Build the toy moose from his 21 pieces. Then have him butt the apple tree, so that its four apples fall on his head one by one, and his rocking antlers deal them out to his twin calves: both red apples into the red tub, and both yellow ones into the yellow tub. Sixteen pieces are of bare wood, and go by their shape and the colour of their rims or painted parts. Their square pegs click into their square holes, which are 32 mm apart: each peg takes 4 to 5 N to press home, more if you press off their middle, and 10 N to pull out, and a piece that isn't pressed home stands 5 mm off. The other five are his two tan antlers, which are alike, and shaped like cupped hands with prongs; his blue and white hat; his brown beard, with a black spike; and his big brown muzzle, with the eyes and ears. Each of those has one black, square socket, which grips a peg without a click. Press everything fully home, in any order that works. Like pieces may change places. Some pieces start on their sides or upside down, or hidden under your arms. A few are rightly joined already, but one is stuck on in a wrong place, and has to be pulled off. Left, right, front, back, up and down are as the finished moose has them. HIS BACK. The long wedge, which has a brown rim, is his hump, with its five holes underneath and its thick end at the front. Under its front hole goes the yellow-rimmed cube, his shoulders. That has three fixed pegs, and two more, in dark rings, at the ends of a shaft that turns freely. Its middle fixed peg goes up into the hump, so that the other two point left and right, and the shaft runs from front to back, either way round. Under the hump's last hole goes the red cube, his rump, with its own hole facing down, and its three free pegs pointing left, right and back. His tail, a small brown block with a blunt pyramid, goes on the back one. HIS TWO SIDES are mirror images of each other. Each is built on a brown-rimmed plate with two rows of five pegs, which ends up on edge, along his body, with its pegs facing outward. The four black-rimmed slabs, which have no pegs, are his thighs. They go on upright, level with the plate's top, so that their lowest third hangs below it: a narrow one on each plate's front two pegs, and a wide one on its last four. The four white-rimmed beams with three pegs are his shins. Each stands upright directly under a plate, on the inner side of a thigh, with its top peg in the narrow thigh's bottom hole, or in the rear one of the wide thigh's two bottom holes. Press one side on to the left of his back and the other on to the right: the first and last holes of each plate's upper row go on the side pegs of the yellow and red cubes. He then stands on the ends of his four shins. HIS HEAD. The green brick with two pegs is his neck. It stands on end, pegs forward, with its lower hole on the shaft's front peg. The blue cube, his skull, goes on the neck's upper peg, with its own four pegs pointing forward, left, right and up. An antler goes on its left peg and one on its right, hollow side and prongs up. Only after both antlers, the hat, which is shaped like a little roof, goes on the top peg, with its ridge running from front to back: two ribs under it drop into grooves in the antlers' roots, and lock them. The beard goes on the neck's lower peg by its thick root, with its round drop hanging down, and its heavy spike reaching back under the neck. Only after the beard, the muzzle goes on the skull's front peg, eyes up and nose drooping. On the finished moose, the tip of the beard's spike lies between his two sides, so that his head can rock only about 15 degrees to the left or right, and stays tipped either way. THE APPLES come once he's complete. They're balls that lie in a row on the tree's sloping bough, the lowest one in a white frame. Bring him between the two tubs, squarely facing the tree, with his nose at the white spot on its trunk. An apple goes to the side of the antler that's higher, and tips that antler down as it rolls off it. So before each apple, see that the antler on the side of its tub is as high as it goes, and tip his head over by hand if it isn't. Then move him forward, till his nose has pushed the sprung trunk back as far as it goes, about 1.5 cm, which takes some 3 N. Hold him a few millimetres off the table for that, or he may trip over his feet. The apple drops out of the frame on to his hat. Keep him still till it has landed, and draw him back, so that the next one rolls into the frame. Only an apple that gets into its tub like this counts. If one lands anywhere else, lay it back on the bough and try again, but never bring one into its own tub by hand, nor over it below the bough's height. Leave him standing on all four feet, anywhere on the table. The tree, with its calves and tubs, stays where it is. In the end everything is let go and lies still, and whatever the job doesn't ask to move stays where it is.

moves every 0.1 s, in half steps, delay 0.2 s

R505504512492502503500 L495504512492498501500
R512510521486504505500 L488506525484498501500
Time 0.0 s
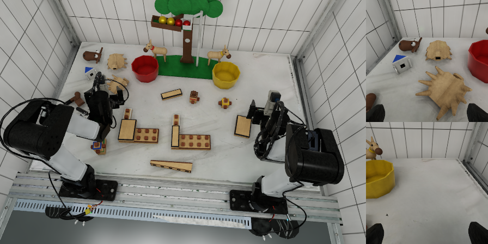C561 R583687375514525596599497487092 L420685392478528593597512519092

R521508537477506510500 L477502542474496500500
R525504544471508514500 L468498551466496498500
R529502538463510517500 L461494541456496495500
R530506526455512519500 L458496527449496494500
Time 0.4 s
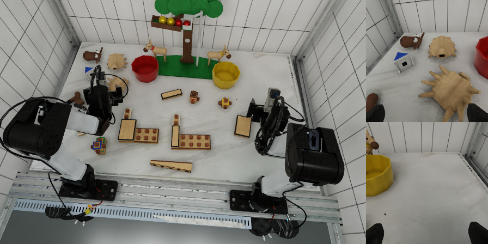C561 R585688380514533593599499486092 L417686398475537590597515521092

R526508504449514522500 L454496501443494490500
R525504490445514522500 L452498479439494486500
R522500466441516522500 L450496451435492483500
R521494452440518524500 L449490434432490479500
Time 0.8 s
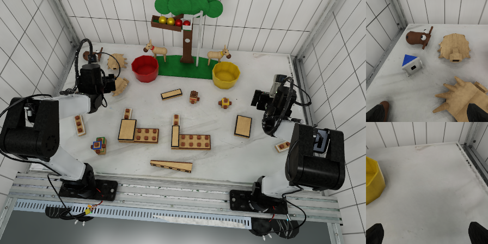C561 R589685386515551585598504480092 L408682404472556578596517522092

R515492429438518525500 L451488407430488473500
R512490413438520525500 L456486387430484469500
R504488391434522525500 L466488360425480461500
R499484378432524525500 L474486343425478457500
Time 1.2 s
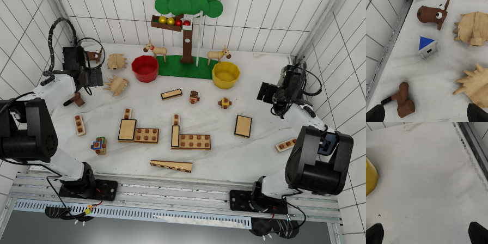C561 R593681382515572568595508471092 L398678397473578556596515525092

R494478360428526525500 L490480338429476455500
R491474346426526527500 L502476339430476453500
R484472343428526525500 L516480362443480458500
R481470345432524523500 L522482388453482465500
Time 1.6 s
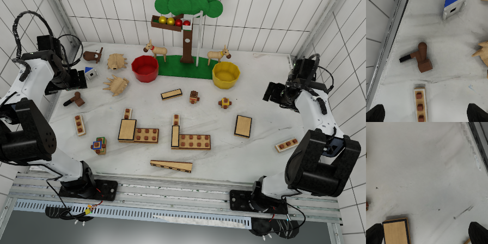C561 R593675368511590542591508459092 L391673378484595527594507534092

R476476369441518518500 L525494424466490474500
R480480391451516516500 L521498452477494482500
R486488423465510511500 L514498473487496489500
R494494448476508506500 L509498483491496493500
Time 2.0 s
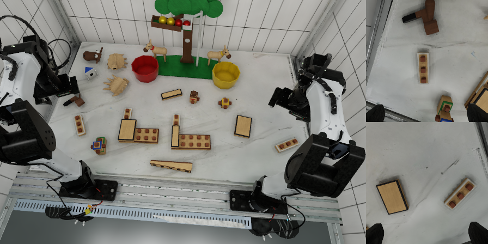C561 R591670350504599516586505449092 L393671366494599509592502538092

R498498468484504503500 L507496489496496494500
R501496480490504501500 L505496492496496494500
R501496486492504501500 L505496492496496494500
R503494488494504500500 L505496492496496494500
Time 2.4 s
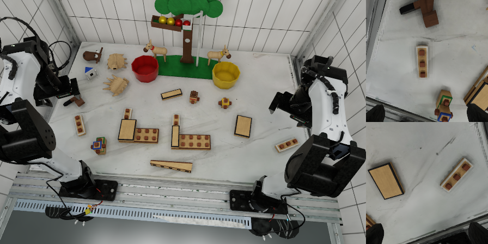C561 R590670346502599510585503447092 L393671365495600508592502538092

R503494488494502498500 L504496494496496494500
R503494490494502498500 L504496494498496494500
R503494490494502498500 L504496494498496494500
R501494490494502500500 L504496494498496496500
R501494490494502500500 L504496494498496496500
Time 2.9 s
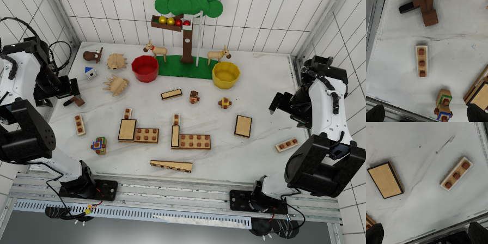C561 R590670346502599510585503447092 L393672365496600507592501538092

R501494490494502498500 L504496494498496496500
R501494490 L504496494498496496500
R503494490 L504496494498496496500
R503494490 L504496494498496496500
R503494490 L504496494498496496500
R501494490 L502496496
R501494490 L500496498
R503494490 L500496500
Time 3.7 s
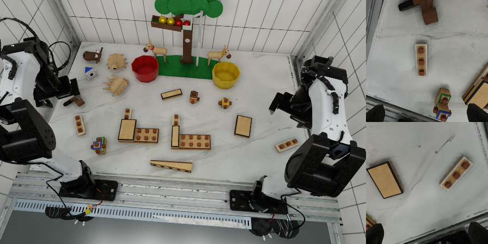C561 R590670346502600509585503447092 L394671364497600507592500540092

R503494490
R503494490
R501494490
R501494490
R501494490
R503494490
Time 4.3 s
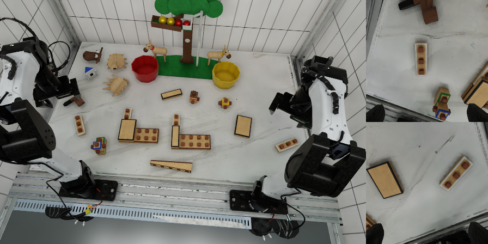C561 R590670346502600509585503447092 L394671364497600507592500540092

R503494490
R503496492
R502496494
R502496494
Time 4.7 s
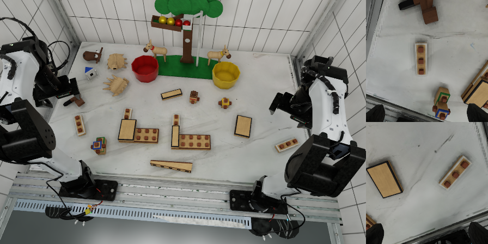C561 R590670346503600509584502447092 L394671364497600506592500540092

R502496494
R491498519498498498495
R479498544498494498495
R456504581502490496489
R435508605504486494491
R418512616507486491487
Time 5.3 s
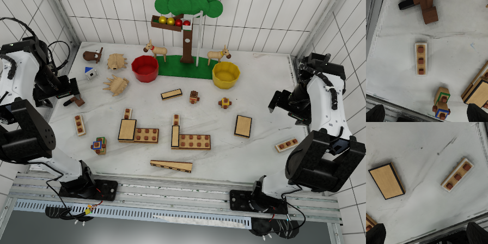C561 R587670351503600508586502449084 L394671364497600506592500540092

R408514619509488491491
R398518612511490491487
R391522604512492493491
R382526593512492493488
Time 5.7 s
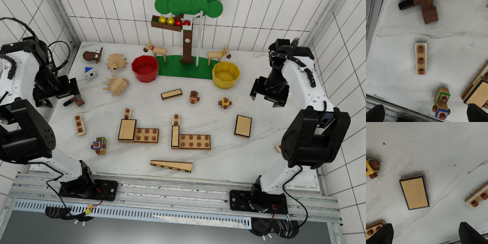C561 R571673370504599511592500460068 L394671364497600506592500540092

R378528585514492495492
R371530572514492495500
R368532564514492495500
R363534552514494497500
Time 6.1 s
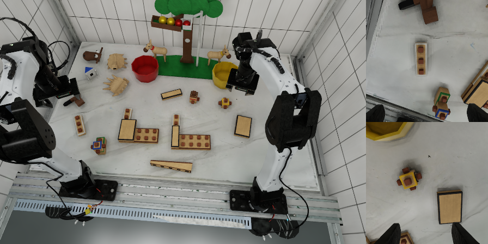C561 R547680384505599517595500470056 L394671364497600506592500540092

R361538544514494497500
R370538532512494499500
R379534525512496499500
R413526516510498499500
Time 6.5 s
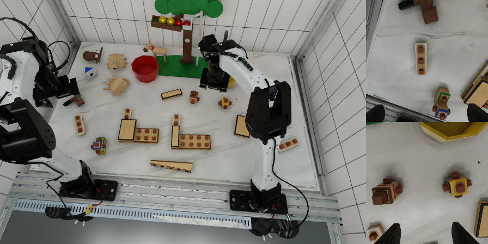C561 R523686389503598522598501478056 L394671364497600506592500540092

R437520513510502497500
R471510510506504498500
R489504513506504498500
R499502512504504498500
